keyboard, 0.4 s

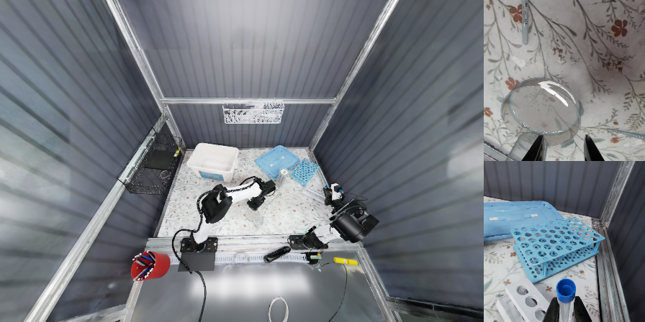R 526 776 402, -14 20 97, 97 -14 17, 12. L 77 840 315, -5 100 -4, 68 6 73, 32. Camera 902, 0 77 63, 100 0 0

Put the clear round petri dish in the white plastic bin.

R> x6 L> x1
